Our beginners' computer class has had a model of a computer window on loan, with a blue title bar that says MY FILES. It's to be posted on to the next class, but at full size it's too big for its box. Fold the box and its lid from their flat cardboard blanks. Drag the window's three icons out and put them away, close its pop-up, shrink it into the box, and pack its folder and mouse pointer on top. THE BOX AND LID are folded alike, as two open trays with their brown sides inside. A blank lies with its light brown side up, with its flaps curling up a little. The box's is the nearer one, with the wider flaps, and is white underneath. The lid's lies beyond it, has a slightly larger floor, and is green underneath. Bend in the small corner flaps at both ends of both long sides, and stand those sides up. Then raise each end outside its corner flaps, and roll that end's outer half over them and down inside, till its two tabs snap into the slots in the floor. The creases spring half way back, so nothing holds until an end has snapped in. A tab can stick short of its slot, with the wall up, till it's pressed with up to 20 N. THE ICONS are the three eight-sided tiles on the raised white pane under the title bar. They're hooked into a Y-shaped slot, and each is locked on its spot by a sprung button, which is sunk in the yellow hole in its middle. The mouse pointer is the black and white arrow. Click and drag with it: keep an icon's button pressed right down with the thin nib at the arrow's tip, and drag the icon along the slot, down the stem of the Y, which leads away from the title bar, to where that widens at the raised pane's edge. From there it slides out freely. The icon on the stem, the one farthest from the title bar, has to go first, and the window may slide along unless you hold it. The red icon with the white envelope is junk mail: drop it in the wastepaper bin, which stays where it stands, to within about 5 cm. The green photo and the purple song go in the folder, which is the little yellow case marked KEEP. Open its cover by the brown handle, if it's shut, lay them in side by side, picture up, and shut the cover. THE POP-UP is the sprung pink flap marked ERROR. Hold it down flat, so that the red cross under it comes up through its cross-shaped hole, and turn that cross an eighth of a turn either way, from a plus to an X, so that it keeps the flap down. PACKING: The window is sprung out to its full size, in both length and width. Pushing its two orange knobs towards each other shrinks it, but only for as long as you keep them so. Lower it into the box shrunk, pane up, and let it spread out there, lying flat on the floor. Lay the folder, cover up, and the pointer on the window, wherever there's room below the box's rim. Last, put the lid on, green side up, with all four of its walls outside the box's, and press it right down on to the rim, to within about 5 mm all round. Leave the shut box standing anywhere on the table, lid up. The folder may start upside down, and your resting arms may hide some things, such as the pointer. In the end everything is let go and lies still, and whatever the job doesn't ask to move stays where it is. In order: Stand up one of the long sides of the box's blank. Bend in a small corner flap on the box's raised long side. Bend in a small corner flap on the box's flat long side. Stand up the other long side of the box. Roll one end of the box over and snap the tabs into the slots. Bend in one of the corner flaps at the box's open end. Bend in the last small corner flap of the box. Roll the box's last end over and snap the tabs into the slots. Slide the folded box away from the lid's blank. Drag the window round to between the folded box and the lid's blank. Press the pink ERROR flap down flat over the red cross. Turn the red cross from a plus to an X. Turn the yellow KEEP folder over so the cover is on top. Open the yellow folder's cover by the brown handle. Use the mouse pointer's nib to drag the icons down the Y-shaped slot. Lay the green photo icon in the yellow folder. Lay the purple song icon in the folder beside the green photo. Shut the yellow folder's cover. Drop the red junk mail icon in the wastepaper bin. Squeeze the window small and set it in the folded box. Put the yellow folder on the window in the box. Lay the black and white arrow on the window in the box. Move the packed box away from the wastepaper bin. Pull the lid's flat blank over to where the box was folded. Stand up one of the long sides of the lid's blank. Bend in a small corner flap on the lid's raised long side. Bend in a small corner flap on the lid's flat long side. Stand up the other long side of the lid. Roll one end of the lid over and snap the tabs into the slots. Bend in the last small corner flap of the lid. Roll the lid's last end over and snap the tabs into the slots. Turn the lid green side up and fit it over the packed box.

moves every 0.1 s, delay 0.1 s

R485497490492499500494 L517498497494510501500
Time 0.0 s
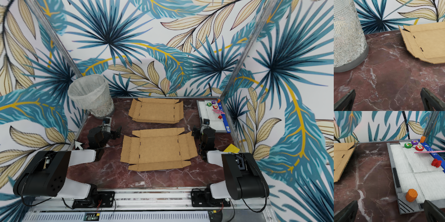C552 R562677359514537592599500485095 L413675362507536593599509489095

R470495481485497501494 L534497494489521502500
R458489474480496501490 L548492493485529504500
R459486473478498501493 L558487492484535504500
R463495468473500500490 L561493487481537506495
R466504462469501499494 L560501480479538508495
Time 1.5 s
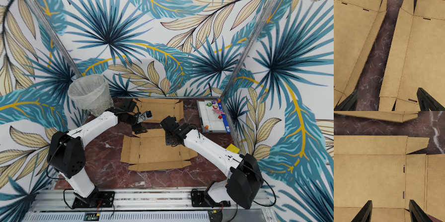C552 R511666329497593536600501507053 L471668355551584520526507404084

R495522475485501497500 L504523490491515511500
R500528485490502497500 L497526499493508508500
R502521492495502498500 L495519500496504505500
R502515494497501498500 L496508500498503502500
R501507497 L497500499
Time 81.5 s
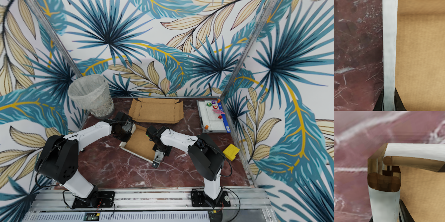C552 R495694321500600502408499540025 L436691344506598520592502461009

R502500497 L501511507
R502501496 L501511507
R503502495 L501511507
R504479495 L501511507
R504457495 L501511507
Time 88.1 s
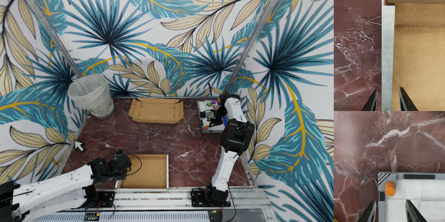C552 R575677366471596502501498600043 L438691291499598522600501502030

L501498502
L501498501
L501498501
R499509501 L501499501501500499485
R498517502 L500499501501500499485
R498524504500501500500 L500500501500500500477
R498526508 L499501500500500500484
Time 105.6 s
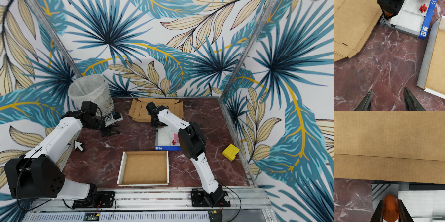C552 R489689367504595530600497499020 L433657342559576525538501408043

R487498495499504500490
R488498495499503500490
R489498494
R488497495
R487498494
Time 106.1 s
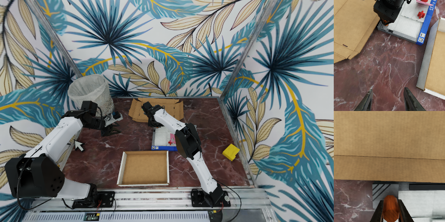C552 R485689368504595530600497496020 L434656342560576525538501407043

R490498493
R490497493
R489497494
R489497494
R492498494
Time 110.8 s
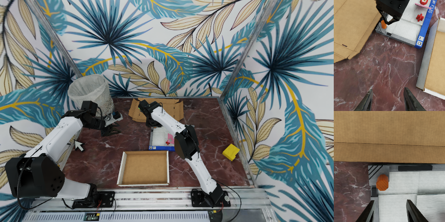C552 R485680361508597525600493495047 L434656342560576525538500407043

R546457502512503504500
R533466506511502503500
R530471507511501503500 L509502505498498502500
R531475505511501503500 L518503510497496503500
R540476498509501502500 L525505516496493505500
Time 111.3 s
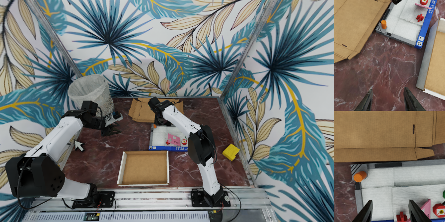C552 R499672359507595530599496490052 L435656343560576524538500407043

R531473503510501502500 L517504513497493505500
R531469506511501503508 L515505517497490507500
R533472504511501502508 L517506519497488508500
R542475498510501501500 L524507524497487509500
R532476501509501501500 L518507518497489507500
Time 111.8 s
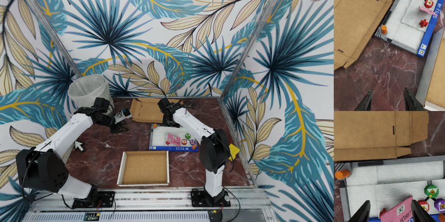C552 R512668357507594534599497487059 L445658347555580523541498409043

R532476499511503501505 L515506520497487507500
R533480497512505500505 L516506521497486508500
R542484490512507498500 L522506524497485509500
R547481491514510497505 L528508523497486509500
R548479493515511497505 L526509523496485510500
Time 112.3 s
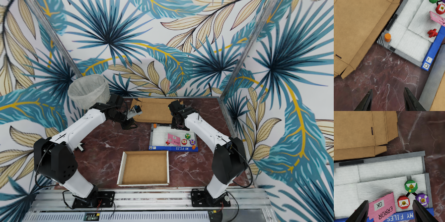C552 R526666352511592538598497481065 L457660354547585523549497413043

R546481492516511497500 L524509523496484510500
R533483498513508498500 L512507516497487509500
R533484497513509498506 L512508513496487509500
R536484497513510498506 L514509514495487509500
R545486490514512497500 L522509519495486510500
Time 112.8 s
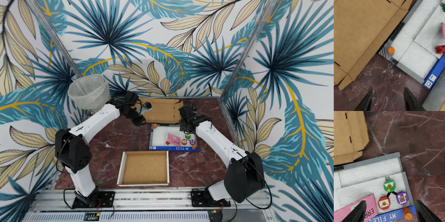C552 R540664347518587546595496470072 L468662361538589524558497418044

R535485494512509498500 L515510511496489509500
R534483495513509497505 L513511509495488509500
R536485495513510497505 L512510509495487510500
R545487490513512496500 L519509517495486511500
R534486493512509497500 L513511509496489510500
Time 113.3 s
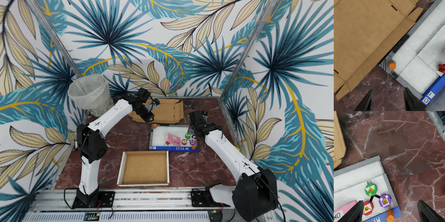C552 R554664342527582550590497458078 L479663368530592524565498424044

R533484494512508496506 L501519499495492509500
R536486494513508496506 L489525493495493508500
R545487489513510495500 L489527498498494506500
R535487492511508495500 L491520501500495505500
R531487492510507493500 L494513505503496503500
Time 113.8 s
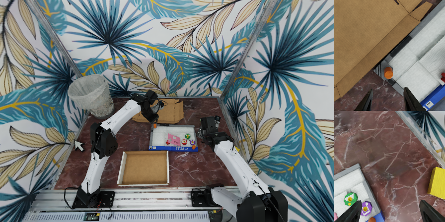C552 R568663336536577553584499445084 L482672368523596518569497427044

R533491490508507491500 L496509509505496501500
R541495483507509489500 L496515507505496501500
R533492488506507491500 L495508507505496501500
R532491488506507490500 L496497508506496501500
R534492487506507489500 L497487510507496500500
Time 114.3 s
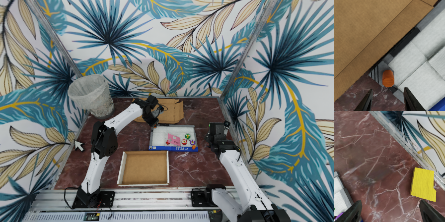C552 R579664330546572551578494438084 L481681367521596515569496427044

R542496480505509487500 L496486508506496500500
R532494486505507489500 L495486507506496501500
R531492488505506489506 L495487506505496501500
R534492487505507488506 L495487506505496501500
R541494480505509486500 L495487506505496501500
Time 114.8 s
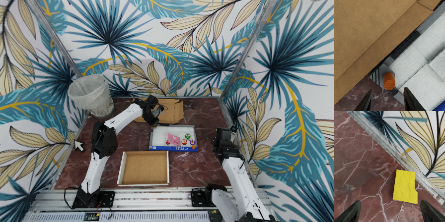C552 R591666323558567546571487431088 L482681368522596517569497428044

R531492486505507488500 L495487506505496501500
R524497492505504489500 L495487506505496501500
R522502496506503490500 L496487505505497501500
R518502496505503492500 L497489504504498500500
R513503500506502493500 L498494502
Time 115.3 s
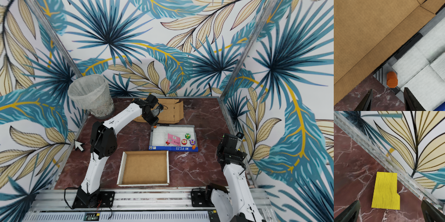C552 R601671316567562540563480425089 L481679369521596520571500429044

R508501506508500494500
R506506505507500495500 L498503499
R506503504505501496500 L498503499
R506499505506501496500 L498503499
R506497506506501496500 L498503499
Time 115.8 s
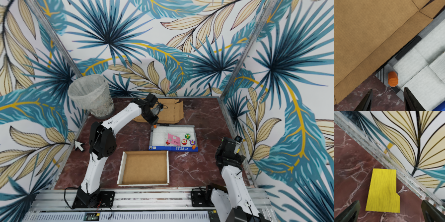C552 R602677316568561540563480425089 L481677370522595522571500429044

R506500504506501496500 L499503498
R505501503505501496500 L499503498
R505500503505501496500 L498503499
R505499503505501496500 L498503499
R505498503505501496500 L498503499
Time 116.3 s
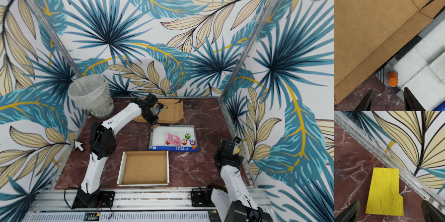C552 R602681316568560541563480425089 L481677370522595522571500430044

R505496503505501496500 L499503498
R505493503505501496500 L498503498
R505491503505501496500 L498502499
R505492502504501497500 L499501499
R505493501504501497500
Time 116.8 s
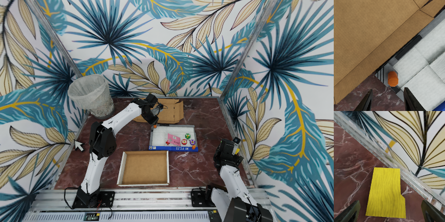C552 R602682316569560542563481425089 L481678369521595522571500430044

R505493501503501497500
R505493501503501497500
R505493501503501497500
R505493501504501497500
R505492501504501497500
R504493501503501497500
R503494501503501497500
R503494501503501497500
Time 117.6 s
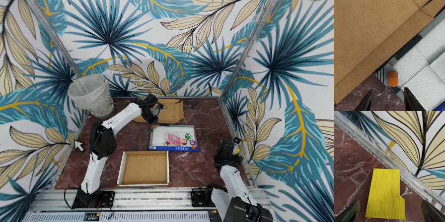C552 R602682317569559542562481424089 L481678369521595522571500430044

R503494501503501497500
R503495500502501498500
R503495500502500498500
R502495500
R502495500
R502495500502500498500
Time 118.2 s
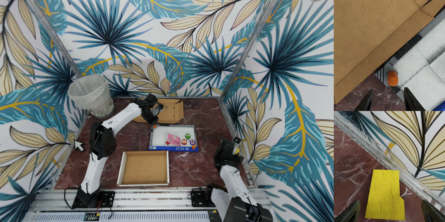C552 R603681317569558542562481424089 L481678369521595522571500430044

R502495500502500498500
R502495500503501498500
R502495500503501498500
R502495500503501498500
R502495500503501498500
R502495500503501498500
R502495501502500498500
R502494501503500498500
R502494501503500498500
R502494501503500499500
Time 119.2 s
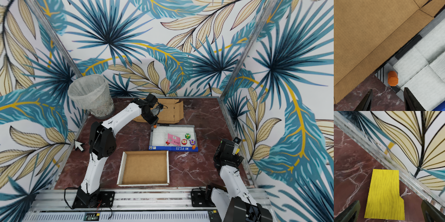C552 R603681317570558542562480424089 L481678369521595522571500430044

R502494501
R502495501
R501495501
R501495502
R501495501
R501495501
R501495501
R501495501
R501496501
R501497501
R501498501
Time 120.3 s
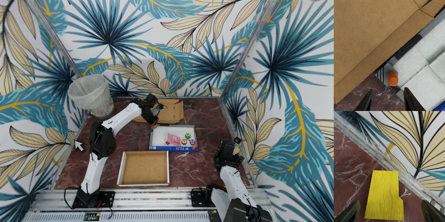C552 R603681317570557543562481424089 L481678369521595522571500430044

R501498501
R501498501
R501498501
R501498501
R500498501
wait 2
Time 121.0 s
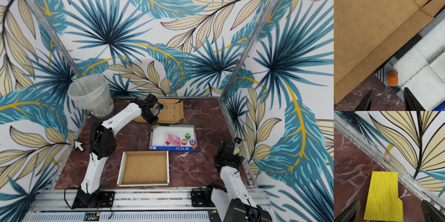C552 R603680317571557543561481423089 L481678369521595522571500430044

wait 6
L500509500
L501517500
L502523501
L504521504
L506516506503500498500
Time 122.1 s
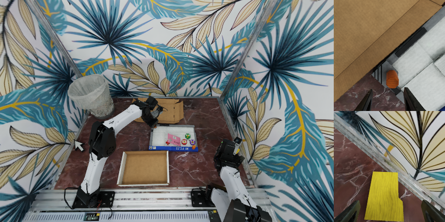C552 R603680317570556543562482423089 L480683367520596519571499430044

L506513507503500498500
L506511507503500498500
L506510506503501498500
L505509505
L504509504
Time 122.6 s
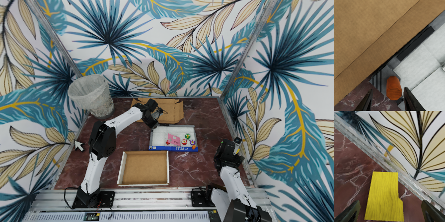C552 R603680317570556543562482423089 L480688368520596520571500430044

L504509504
L504511504
L504510504
L504507504
L503506504
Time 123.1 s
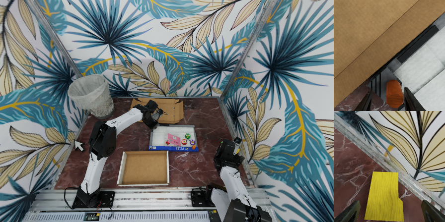C552 R603680317570556543562482423089 L480690368521595521571500430044

L503507502500500500483
L502507502500500500483
L502507502500500500491
L502507502
L502507502
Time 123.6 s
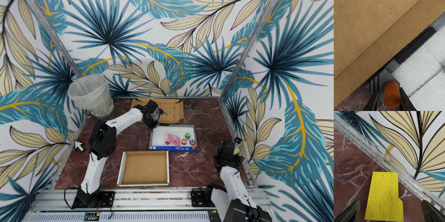C552 R603680317570556543562482423089 L481690368522595521571500429027

L502506503
L502506503500500501486
L502507503500500501486
L501507503500500501492
L501506503501500501494
L501506503501500501494
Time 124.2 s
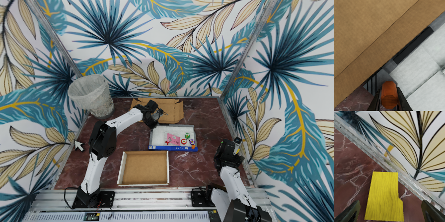C552 R603680317570556543562482423089 L481690368522595521571499429020

L501506503500500501494
L501507503500500501481
L501507503
L501507503
L501506503
L501506503
L501506503
L501506503
L501506503
L501506503
L501506503
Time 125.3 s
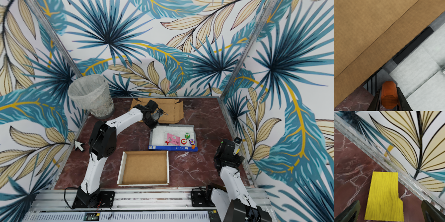C552 R603680317570556543562482423089 L481690368522595521571499429020

L500506502
L500506502
L500506502
L500506501
L500506501
L500506501
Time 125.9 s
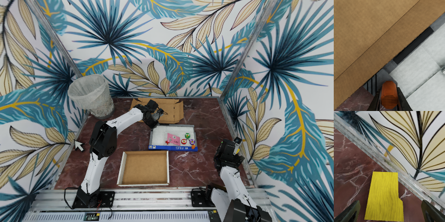C552 R603680317570556543562482423089 L482690369522595521570500429020

L500506501
L500506501
L500506501
L500506501
L493503502
L487500502
L481500501
L476500499
L466500498
L457500497
L452501496
L451501494498501502490
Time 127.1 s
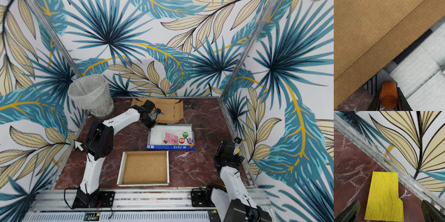C552 R603680317570556543562482423089 L476690370523594524571500430020

L452501491497501503490
L453500489497502503490
L454500488497502503490
L454500486497503503490
L454500486496503504490
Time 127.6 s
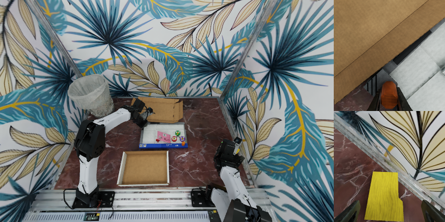C552 R603680317570556543562482423089 L463690371524594526573500432020

L454500485496503504490
L455500484496503504490
L454500483496503503490
L454500483496503503490
L455500483496503503490
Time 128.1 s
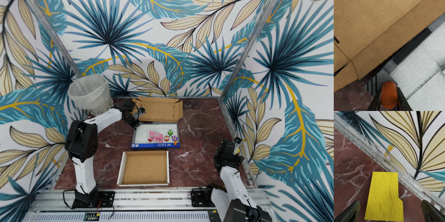C552 R603680317570556543562482423089 L449690372524593527574501432020

L456500483496503503490
L457500482496504503490
L459500482496504503490
L463500482496504503490
L469500482495504504490
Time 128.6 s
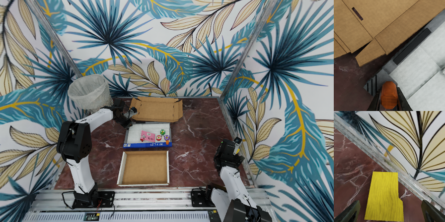C552 R603680317570556543562482423089 L436690372523593527574501433020

L477500481495504504490
L480500481495504503490
L480500481496504503490
L479500481496504503490
L479500481496504503490
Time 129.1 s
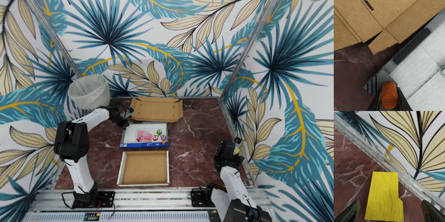C552 R603680317570556543562482423089 L430690372523593527574501433020

L482500481495504503490
L482500481495503503490
L482500481495503503490
L483500481495503503490
L486500481495503503490
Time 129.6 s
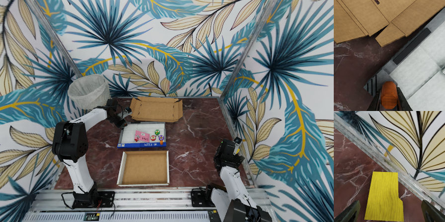C552 R603680317570556543562482423089 L427690372524593527574501433020

L488500481495503503490
L489500481495503503490
L489500481495503503490
L489500481495503503490
L489500481495503503490
L490500481495503503490
L491500482496503503490
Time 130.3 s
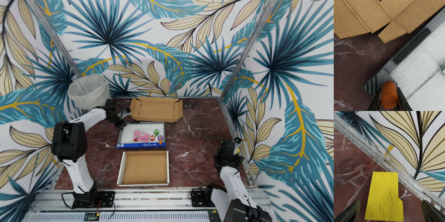C552 R603680317570556543562482423089 L425690371523593527574501432020

L495500484496503503490
L498500486496503502490
L499500487496503502490
L499500487496503502490
L499500487496503502490
L499500487496503502490
L499500487496503502490
L499500488496503502490
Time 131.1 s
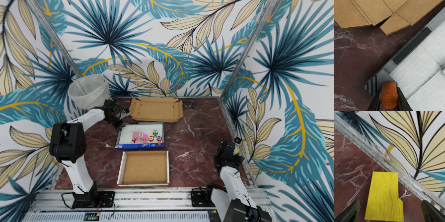C552 R603680317570556543562482424089 L424690370523594526574501432020

L500500489497502502490
L502500492498502501490
L503500494
L503500496
L503500496
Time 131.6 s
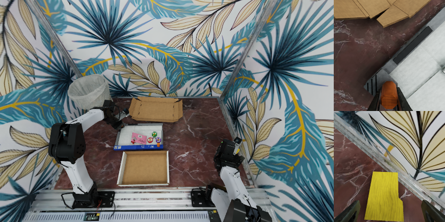C552 R603680317570556543562482424089 L422690368521595524573501432020

L503499496
L503500497
L502499497
L502499497
L502500497
L503500498
L503500498
L503499498
L502499498
L502500498
L502499498
L501500499499501500514
L499501499
L497501500499501500524
L499500507502499497512
L500476509502497496506
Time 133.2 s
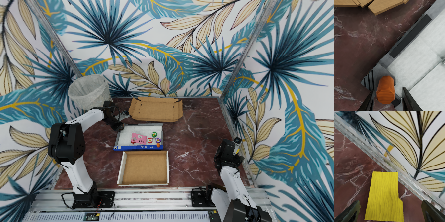C552 R603680317570556543562482424089 L421691365518596520569502428041

L501452511503496495500
L510437506503495496500
L521430503505495497500
L531444491502495498500
L540462482499494499500
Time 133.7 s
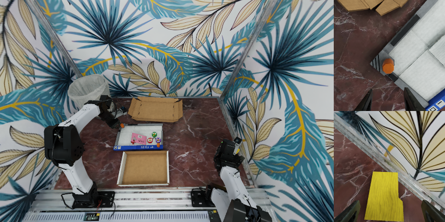C552 R603680317570556543562482424089 L420677363514598517569502428044

L543476478497493499500
L533483488499492498500
L531483489500490498500
L533482488501489498500
L538479485501489499500
